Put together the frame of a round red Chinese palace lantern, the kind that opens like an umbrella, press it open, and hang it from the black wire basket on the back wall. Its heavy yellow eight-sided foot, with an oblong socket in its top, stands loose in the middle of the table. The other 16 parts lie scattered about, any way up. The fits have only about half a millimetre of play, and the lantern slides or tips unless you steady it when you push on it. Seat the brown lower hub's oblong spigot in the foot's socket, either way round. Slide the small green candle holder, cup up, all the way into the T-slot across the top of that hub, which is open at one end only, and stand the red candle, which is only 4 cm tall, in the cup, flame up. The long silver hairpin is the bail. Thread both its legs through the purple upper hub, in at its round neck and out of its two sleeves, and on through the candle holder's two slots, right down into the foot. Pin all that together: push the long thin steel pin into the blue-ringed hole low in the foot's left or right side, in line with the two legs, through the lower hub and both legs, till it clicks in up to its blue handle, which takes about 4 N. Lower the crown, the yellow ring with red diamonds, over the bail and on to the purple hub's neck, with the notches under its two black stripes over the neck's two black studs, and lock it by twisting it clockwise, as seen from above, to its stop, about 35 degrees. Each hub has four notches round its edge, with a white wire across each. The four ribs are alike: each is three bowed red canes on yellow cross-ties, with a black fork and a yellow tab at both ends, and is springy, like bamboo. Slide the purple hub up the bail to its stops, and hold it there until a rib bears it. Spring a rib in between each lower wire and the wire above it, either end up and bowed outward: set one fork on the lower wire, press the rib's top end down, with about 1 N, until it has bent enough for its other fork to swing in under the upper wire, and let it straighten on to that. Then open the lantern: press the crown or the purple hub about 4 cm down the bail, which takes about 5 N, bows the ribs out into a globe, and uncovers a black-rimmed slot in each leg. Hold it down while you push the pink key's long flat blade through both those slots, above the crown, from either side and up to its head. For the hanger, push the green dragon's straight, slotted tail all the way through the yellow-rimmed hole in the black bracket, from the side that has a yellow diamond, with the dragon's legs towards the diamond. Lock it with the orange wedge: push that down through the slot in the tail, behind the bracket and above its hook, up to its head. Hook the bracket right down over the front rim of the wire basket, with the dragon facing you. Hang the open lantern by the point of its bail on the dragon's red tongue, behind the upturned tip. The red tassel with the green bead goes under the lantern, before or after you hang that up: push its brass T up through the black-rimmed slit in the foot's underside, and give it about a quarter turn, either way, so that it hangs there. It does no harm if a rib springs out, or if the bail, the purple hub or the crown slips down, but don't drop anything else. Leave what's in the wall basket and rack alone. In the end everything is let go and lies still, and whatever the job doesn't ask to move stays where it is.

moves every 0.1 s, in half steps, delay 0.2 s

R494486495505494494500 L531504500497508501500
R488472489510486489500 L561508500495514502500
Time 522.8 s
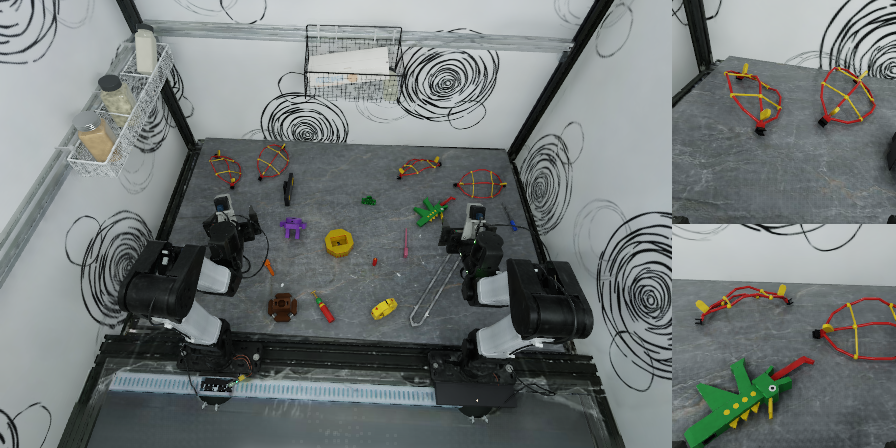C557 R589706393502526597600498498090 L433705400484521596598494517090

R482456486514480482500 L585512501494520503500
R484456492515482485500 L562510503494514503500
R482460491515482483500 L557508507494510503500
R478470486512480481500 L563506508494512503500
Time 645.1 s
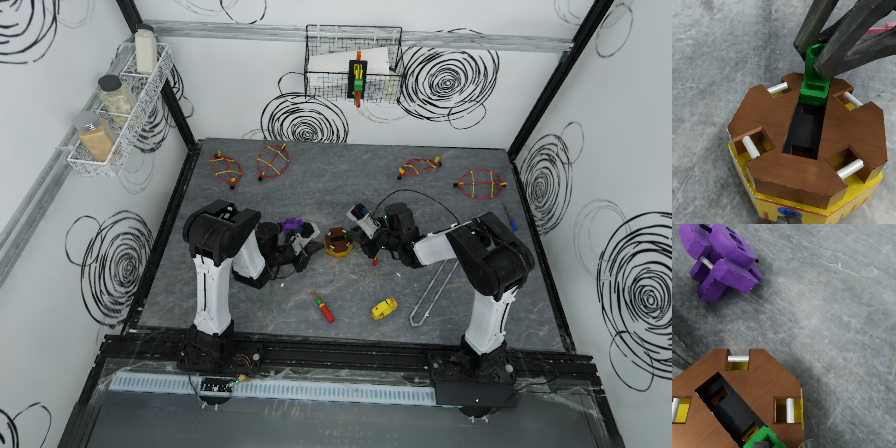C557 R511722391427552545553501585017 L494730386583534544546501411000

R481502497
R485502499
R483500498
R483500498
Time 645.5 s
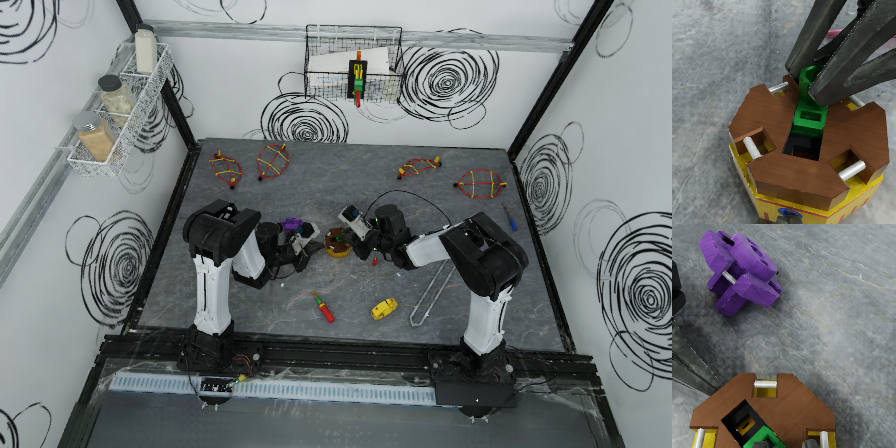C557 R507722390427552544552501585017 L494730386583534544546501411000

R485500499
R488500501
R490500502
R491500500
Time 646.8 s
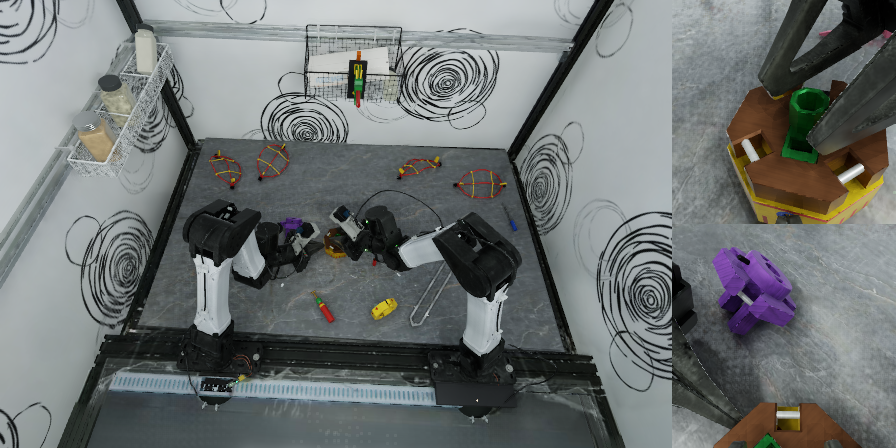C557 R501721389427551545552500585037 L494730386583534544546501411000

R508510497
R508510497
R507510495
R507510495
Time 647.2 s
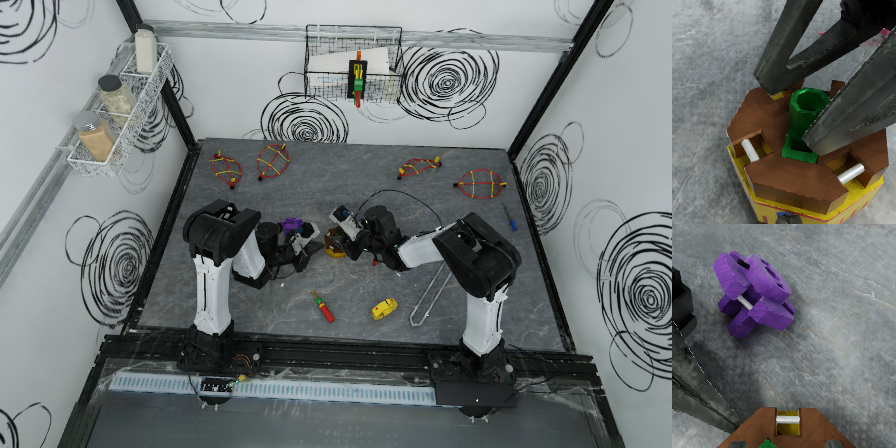C557 R501721390427551546553499585037 L494730386583534544546501411000

R507510495
R507510495
R507508495
R505506496
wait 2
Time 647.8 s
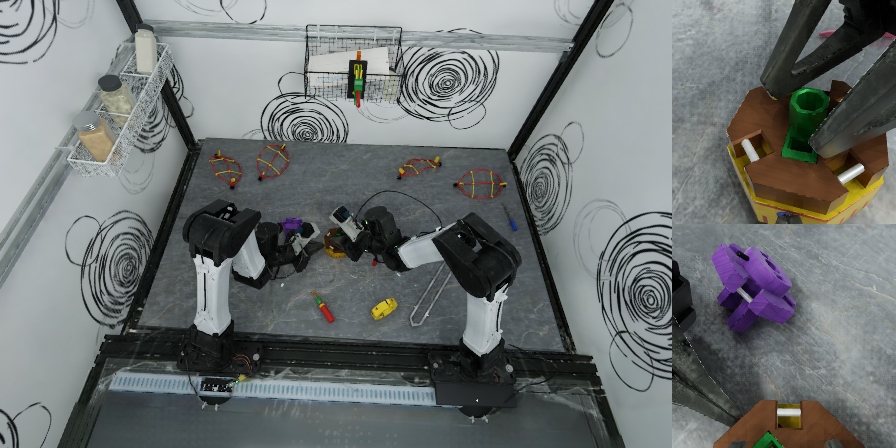C557 R502722389428552545553500585037 L494730386583534544546501411000

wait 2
R523484490 L479492496501500498500
R548470477498502499500 L461484493502502496500
R549462476 L460482490
R554454474498504495500 L468476492505508491500
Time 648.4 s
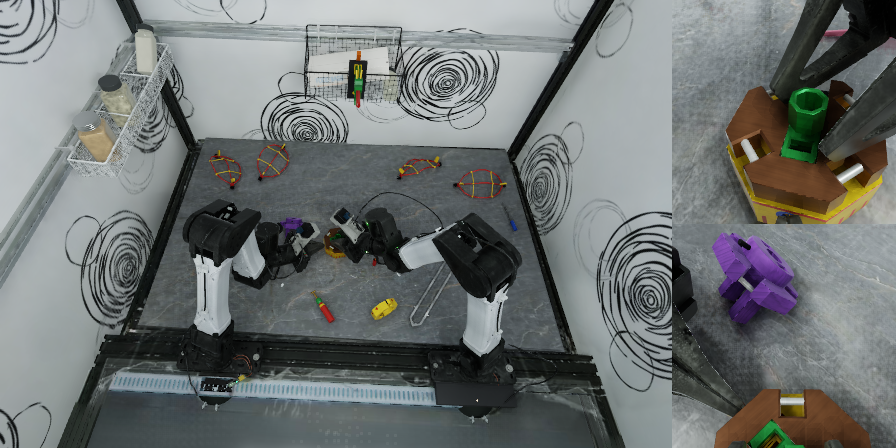C557 R505723386429555545554501584037 L493730385584534542545500411000

R556464466494504490500 L488474489508514488500
R570478453489504483500 L496476487508518484500
R554488465492502485500 L497482489508514488500
R560502463490504481500 L497488489506514488500
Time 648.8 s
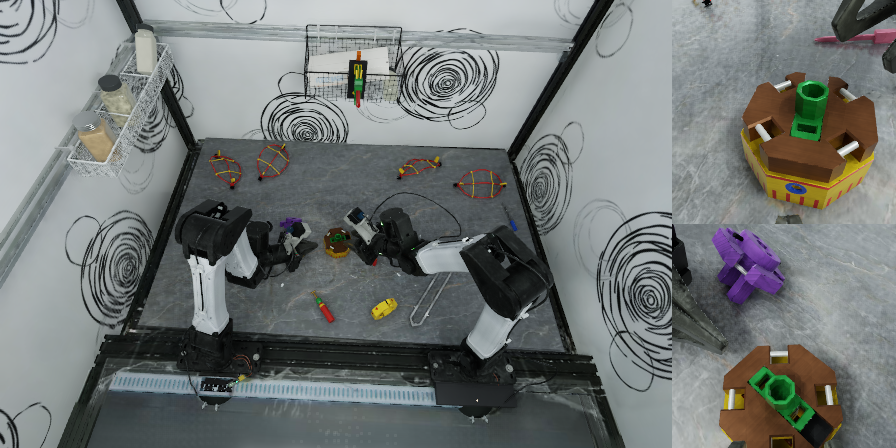C557 R515715382432557547557501582037 L490727384587529540542500409000

R568516456484506478500 L495484493507514486500
R578518450483508476500 L494484495508514484500
R562510462488506480500 L495484497506512488500
R551516468487504482500 L496486498505508491500
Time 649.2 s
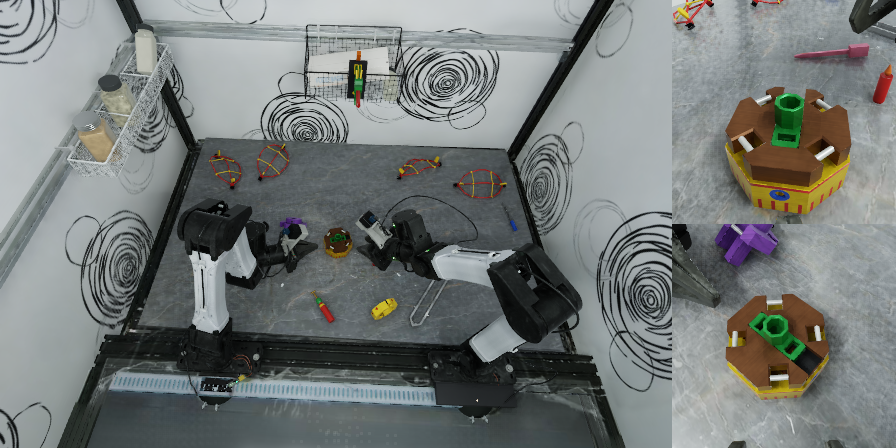C557 R524715376439565545561502579037 L490726383591522534535500406000

R542526470487502482500 L496488500503504495500
R540528471489502483500 L495494502
R535522475491502486500 L492500503
R528514481495502488500 L491502504
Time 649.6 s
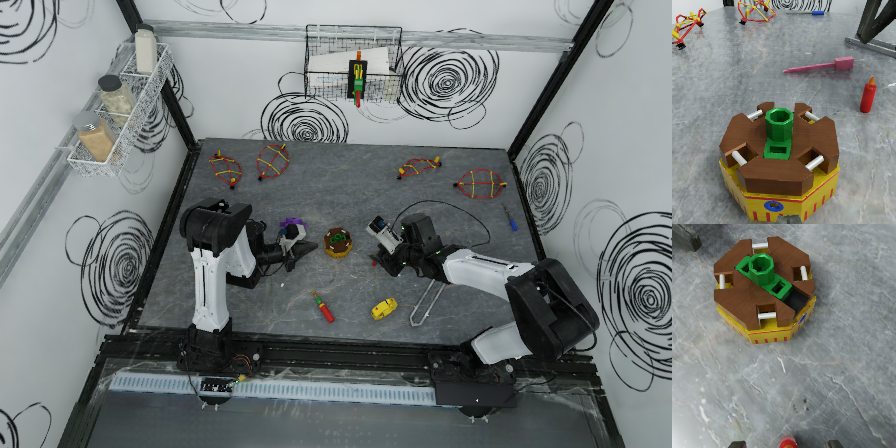C557 R531718372446573542563502577037 L490724382594518531531502405000

R523508485496502491500 L494502503
R520506488497500492500 L496502503
R515504492498500495500
R515504492498500495500
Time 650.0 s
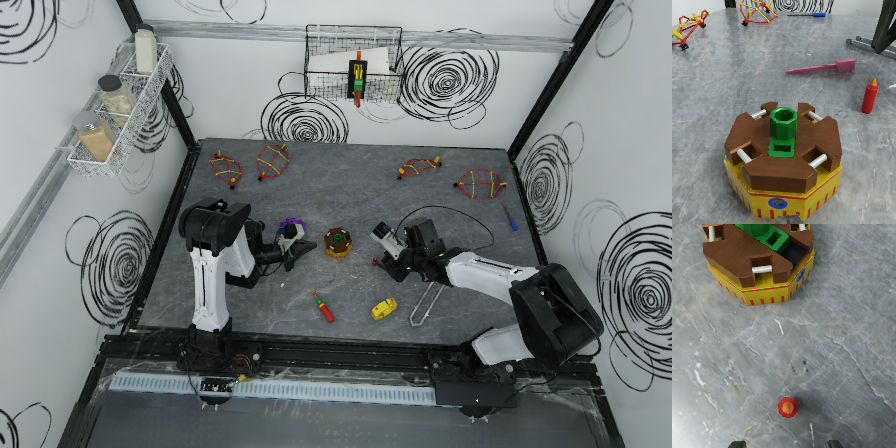C557 R535720369450576541565502576037 L489724383593517531532501405000

R515504492499500493500
R516502490499500493500
R513500493
R509498496
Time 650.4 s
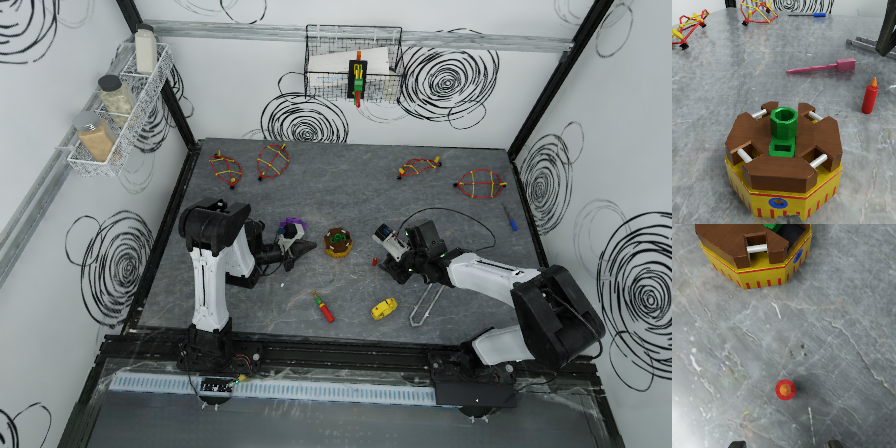C557 R537721368452578540566502575037 L489724383593517531532501405000

R505498498
R504498500
R504496500
R504496500
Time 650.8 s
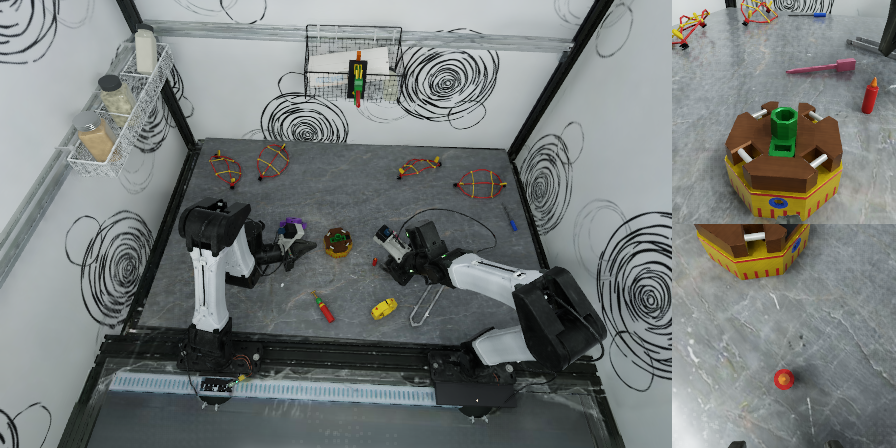C557 R537722368453579539566501575037 L489724383593517531532501405000

R503496499
hold
hold
hold
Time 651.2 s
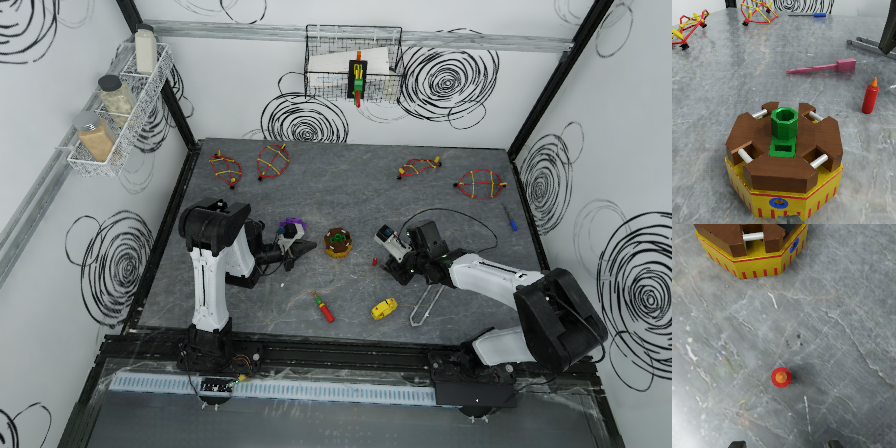C557 R538721368453579540565500576037 L489724383593517531532501405000

hold
R486514509501498503500
R476526517503498504500
R467534521503496504500
R466532523503496506500
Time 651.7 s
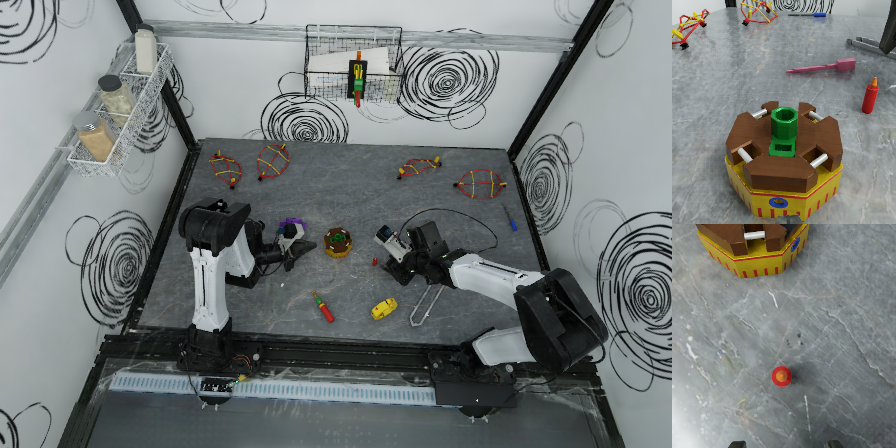C557 R537722368453579540565500576037 L489724383593518531532500405000

R466520523507496508500
R468510522507498508500
R470510518505498507500
R472510515503498506500
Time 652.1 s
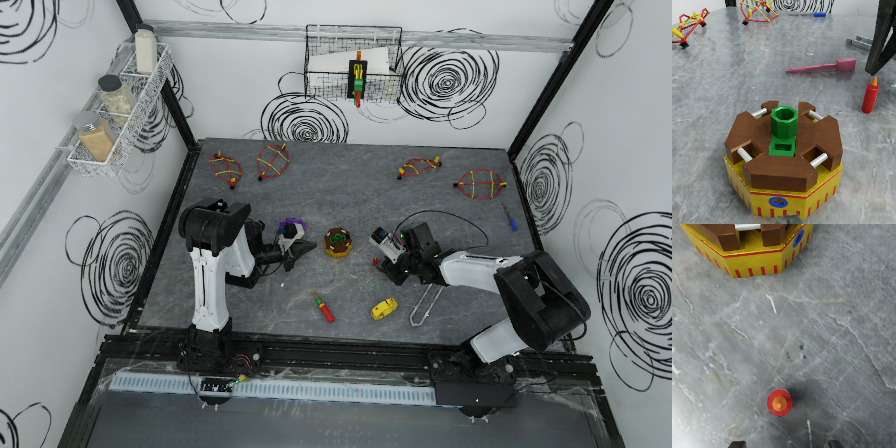C557 R535728371453579539564500577037 L489724383593518531532500405000

R475512514
R475510514
R477506513
R477504513
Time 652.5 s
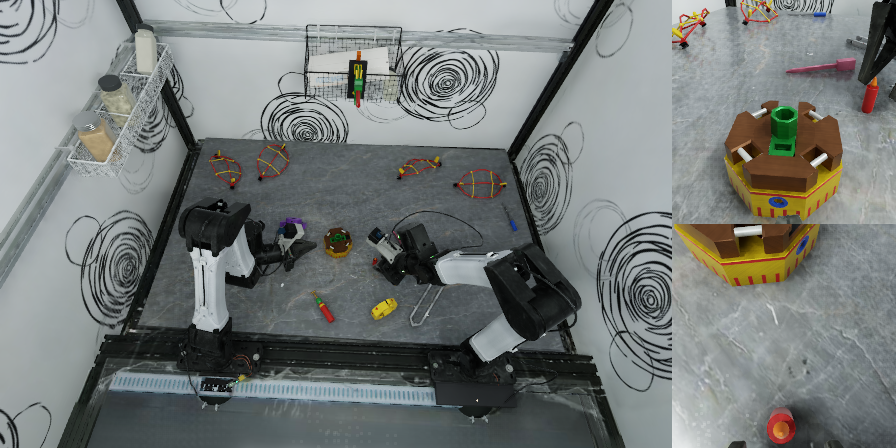C557 R533730371452578539563500577037 L489724383593518531532500405000

R479502514
R480500512
R483498511
R483496511
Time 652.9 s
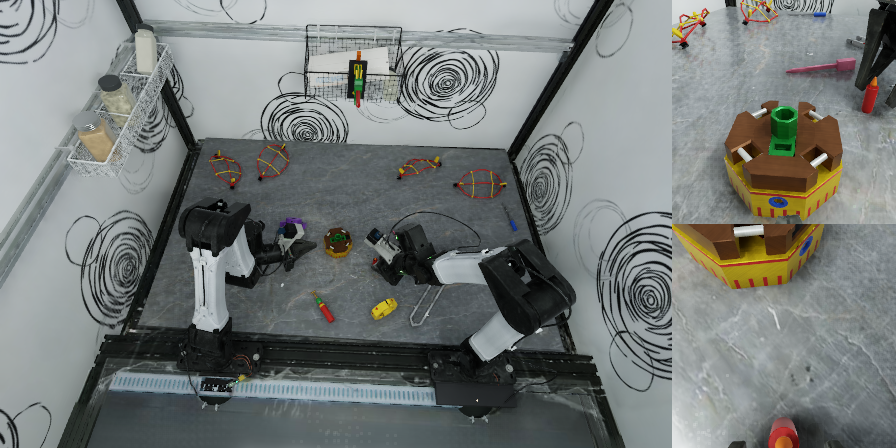C557 R532731372452578539563500577037 L489724383593518531532500405000

R483496511
R483496511
R486496511
R490492511
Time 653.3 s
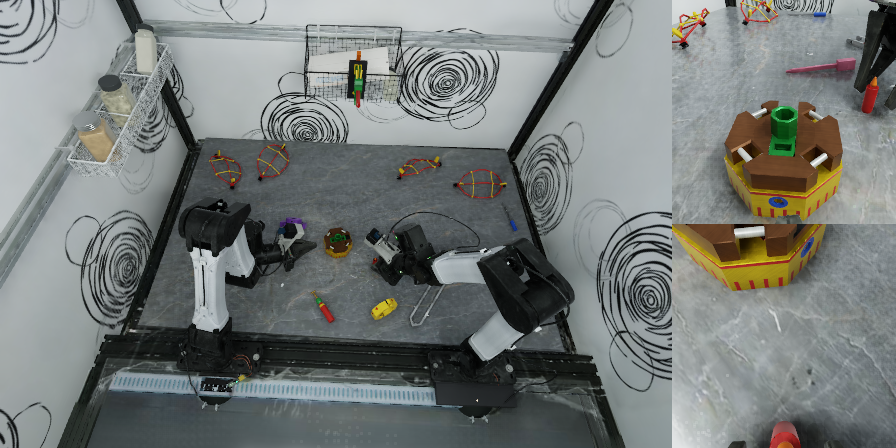C557 R532732372451578539563501578037 L489724383593518531532500405000

R494492508
R495496504502500501463
R499500502500500500463
R500500500500500500483
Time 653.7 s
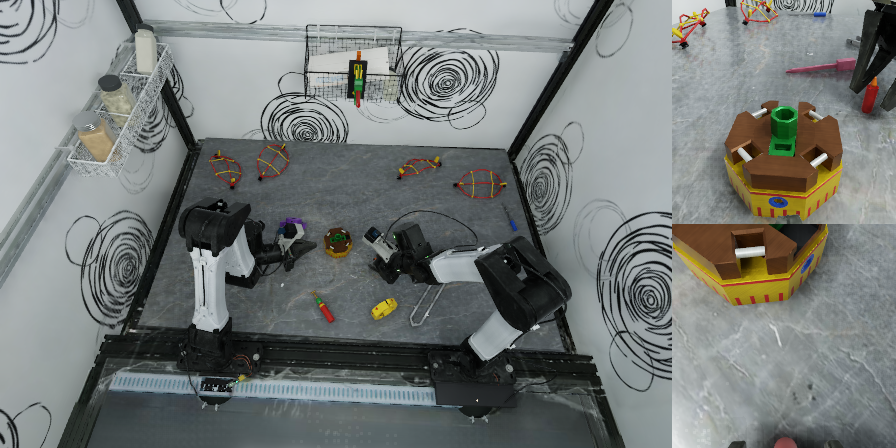C557 R530731373450577540563501577017 L489724383593518531532500405000

R501502498500500500489
R501502498500500500489
R503502499500500500489
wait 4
R502502496
hold
R502502496
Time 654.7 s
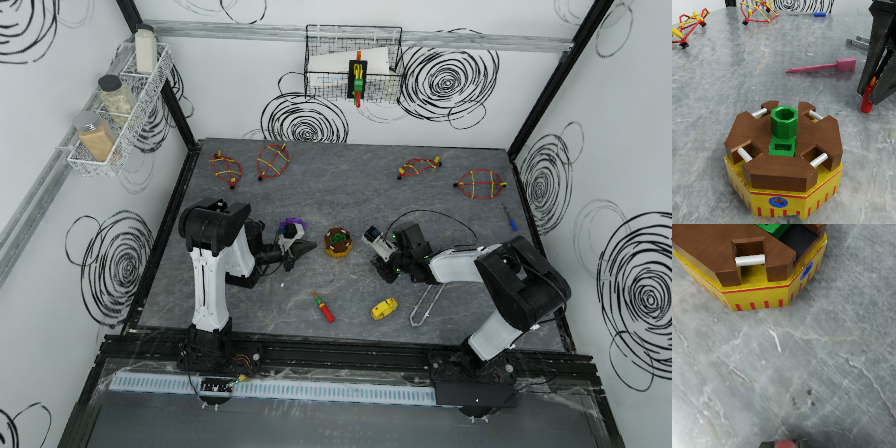C557 R530731373450577541563501577011 L489724383593518531532500405000

hold
hold
R502502496
hold
R502502496
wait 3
R501488498
R501476498
R477448506
R451422517500496500490
R418404536502492501490
R404402547504492502490
R417428543500494500490
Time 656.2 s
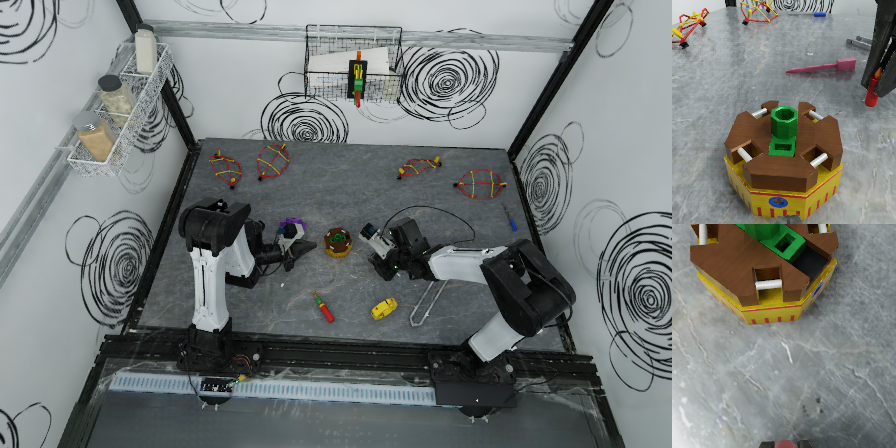C557 R524722375449576539561500579011 L489724383593518531532500405000

R436464532494494495490
R457488523490496493490
R463490519492496494490
R473488513495498497490
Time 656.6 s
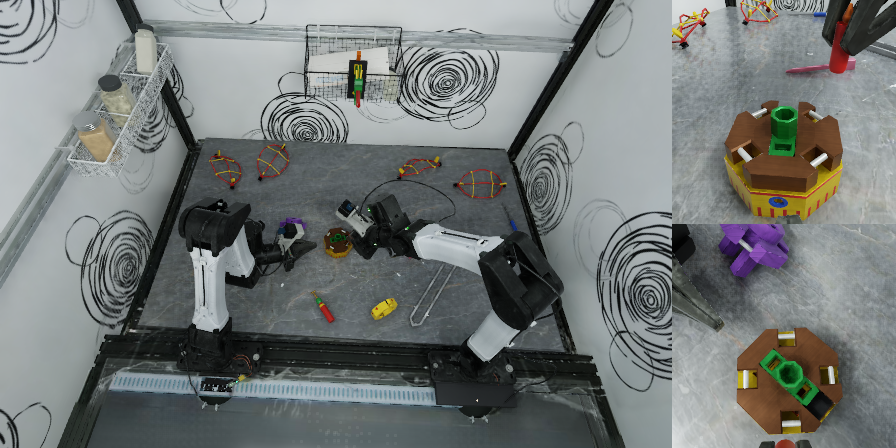C557 R511712383445574538557500582011 L489724383593518531532500405000

R478498516
R483506516496498498490
R483512520
R482508522
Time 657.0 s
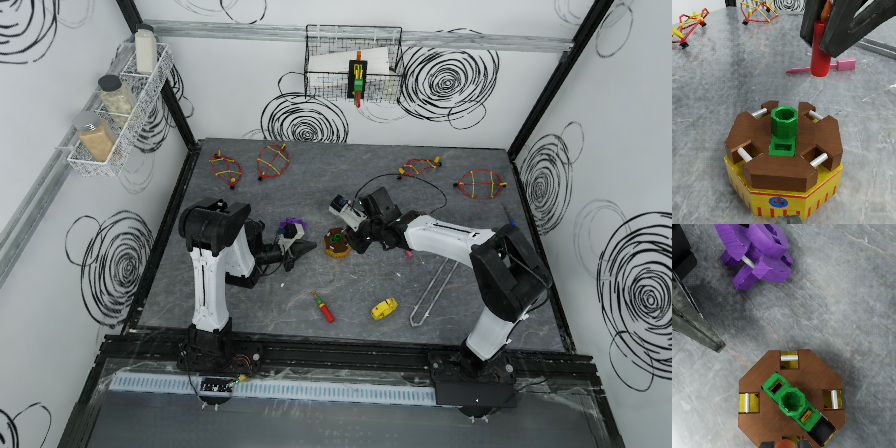C557 R508712385446576536556501583011 L489724383593518531532500405000

R482500522
R482498522504498502490
R484494519
R484494521
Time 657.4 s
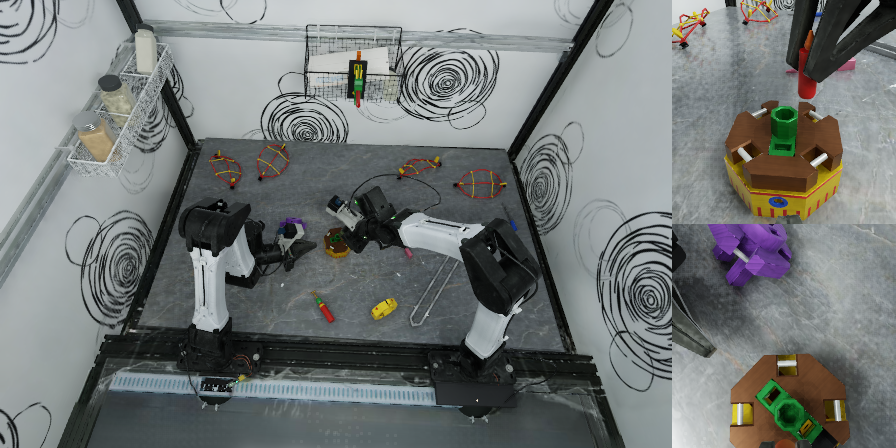C557 R507715386447577535556501583011 L489724383593518531532500405000

R481492524505496503490
R481490524505496503490
R483486520504496505490
R486484518504498505490
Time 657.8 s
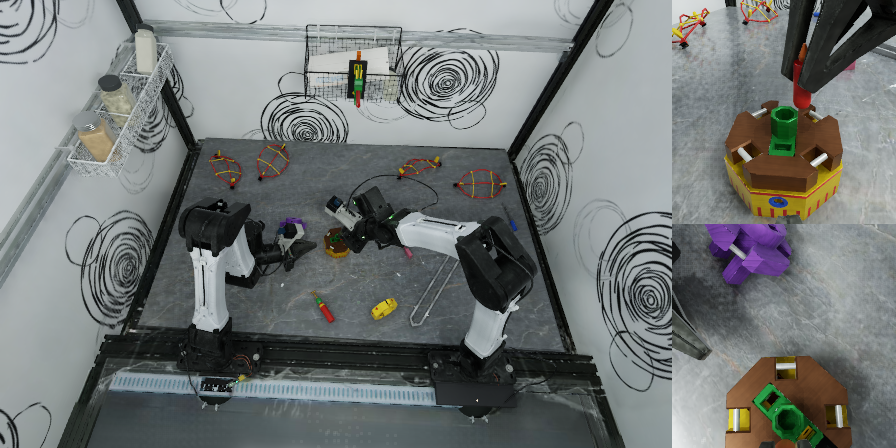C557 R506716387447578534556501583011 L489724383593518531532500405000

R485484515504498505490
R485484515504498505490
R485484515504498505490
R489486512504498505490
R493492505
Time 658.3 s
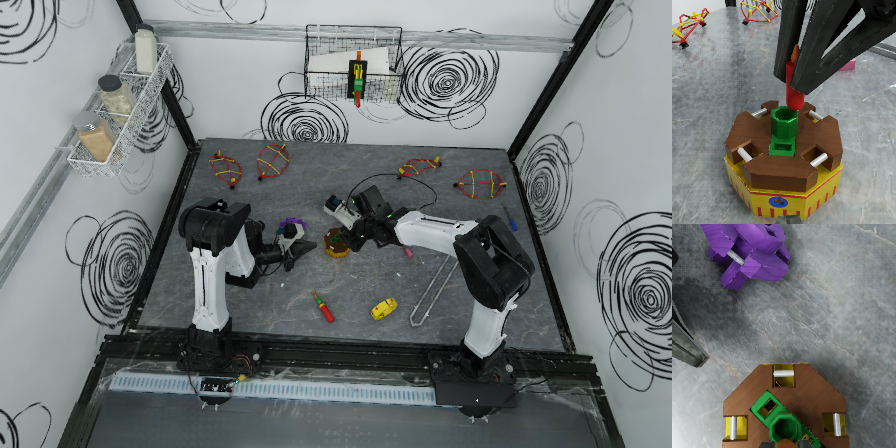C557 R505715388447577535556501583011 L489724383593518531532500405000

R496498500
hold
hold
hold
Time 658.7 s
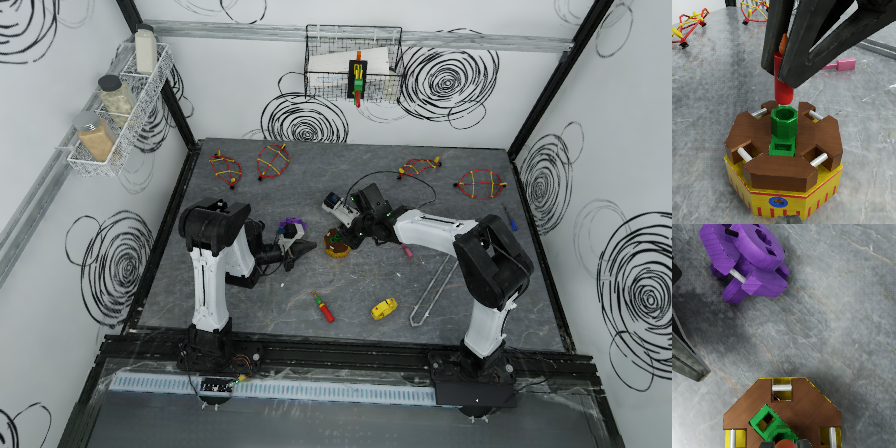C557 R504714389446576536555501583011 L489724383593518531532500405000

R500506500
R500512500
R500518500501500503490
R501518498
R505516496
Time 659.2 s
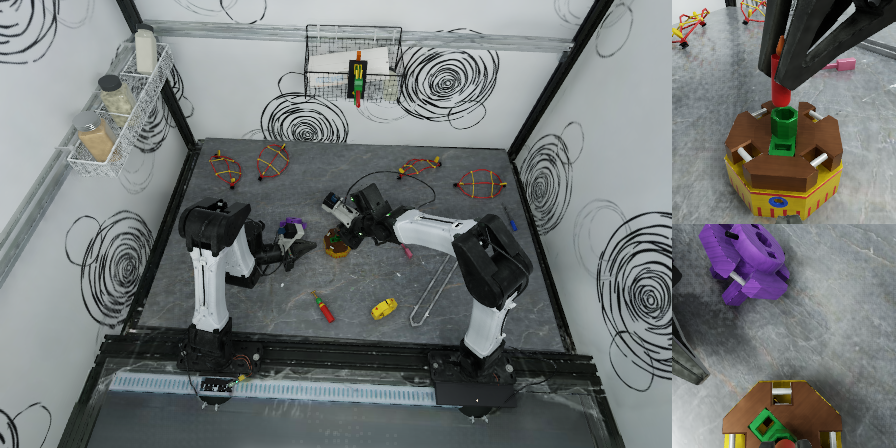C557 R503715389445575536555500584011 L489724383593518531532500405000

R507518490
R509520487
R510522485
R512522486
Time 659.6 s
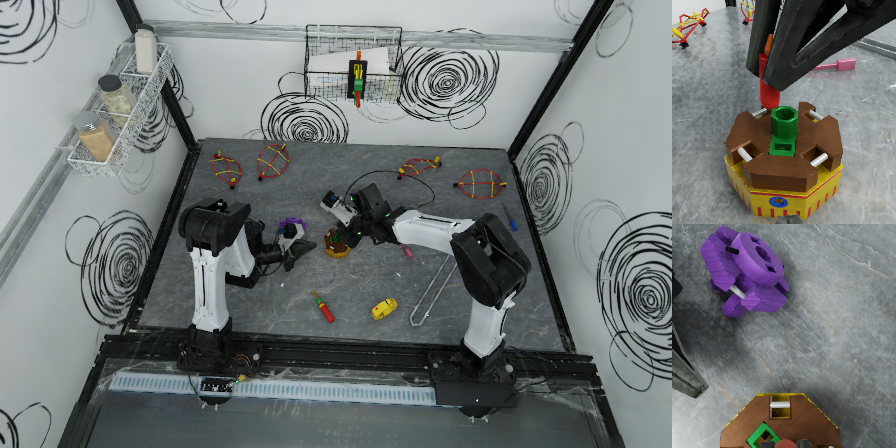C557 R502714390443573537555500584011 L489724383593518531532500405000

R510518489
R505508496
hold
hold
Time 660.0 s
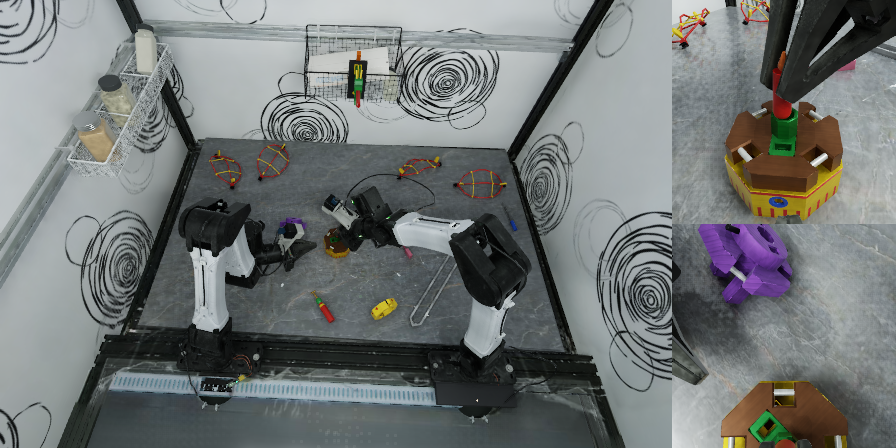C557 R504717389444575536555501584011 L489724383593518531532500405000

hold
R501506498
R503512499
R502518501
R501518503
R501514503
R501506503
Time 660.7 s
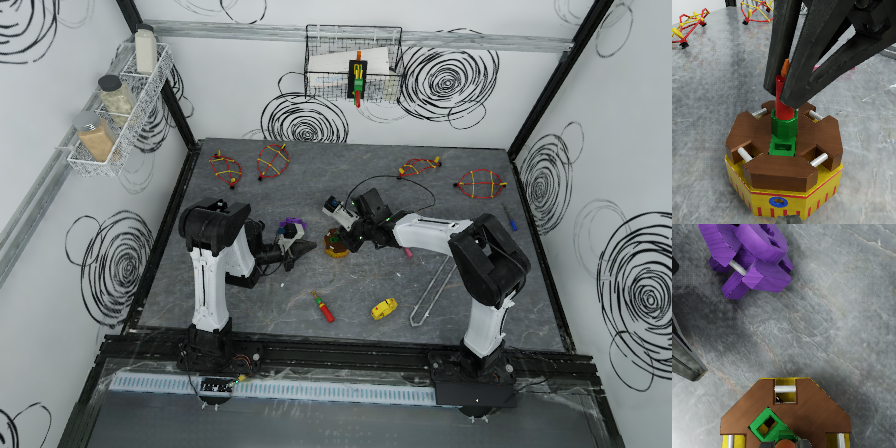C557 R504719388444575536555501584011 L489724383593518531532500405000

hold
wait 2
R499500502502500501524
R500500500502500501524
R502502501500500500520
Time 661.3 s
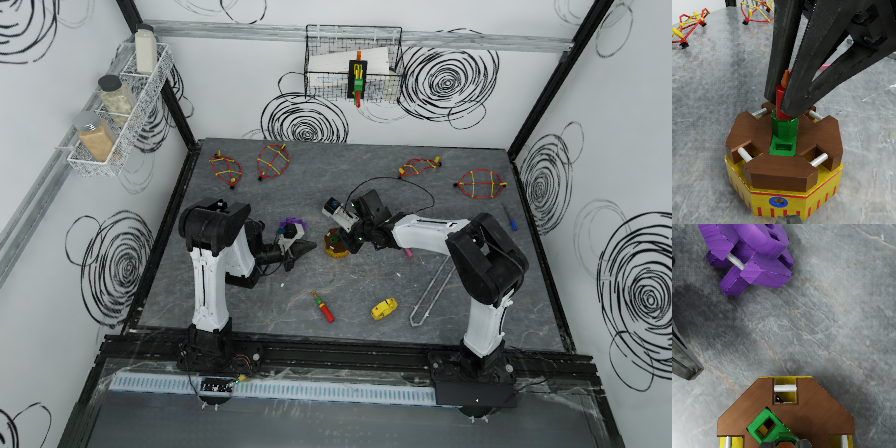C557 R504719388444575536555501584015 L489724383593518531532500405000

hold
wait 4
R513486489503498499500 L507496470493494505540
R526470480 L514494442486490509540
R539456473504496500500 L518488422482486513540
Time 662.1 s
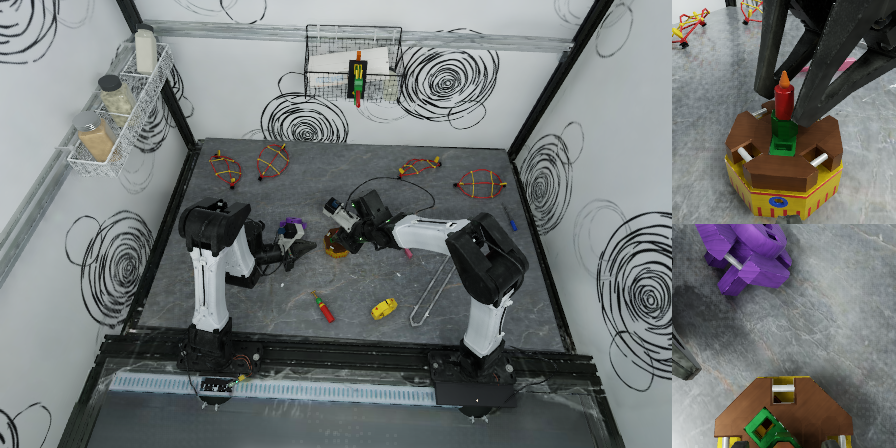C557 R504720389444575536555501584034 L489724382593518532533500406014

R548448464520488501500 L524478420480482517540
R553452455533480501500 L515480424474472520540
R537470463530482500500 L505492451476474517524
R530474473536478501500 L495506461472472519508
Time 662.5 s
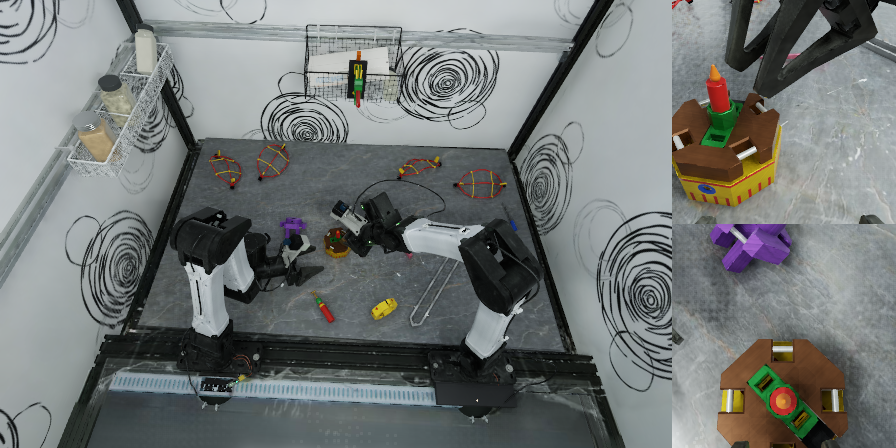C557 R512717382444574537552497586034 L493720368589528535538495408081

R525468482544476502500 L490520463463468524500
R535468475551472502500 L486516457461466527500
R532462481555470503500 L487516455459468526500
R523458490559468504500 L474530468454464532500
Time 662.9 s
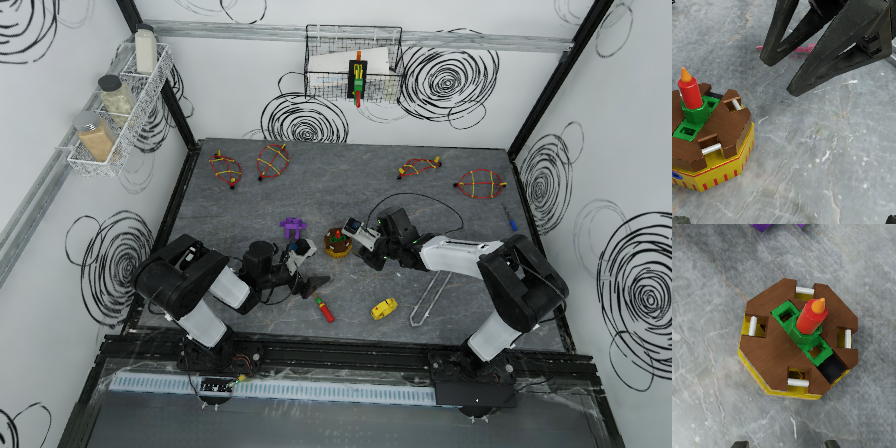C557 R520719375442571540542484589034 L495715361583537542548491413089

R520458492559466504500 L469534477449462537500
R516460495559464504500 L470522489452462536500
R513460496559464504500 L468516492454462537500
R512460499561464504500 L463518494454462537500
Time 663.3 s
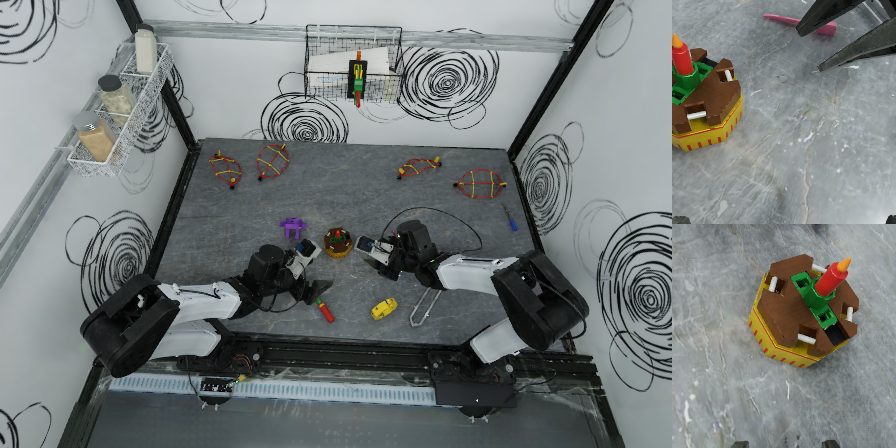C557 R526719372437563545529464589034 L494715358571554545561482423089

R508460497562464503500 L460514495457464536500
R507458499562464503500 L457506500457464534500
R505460498560464502500 L457504505460466533500
R505468498558462501500 L456504511460466533500
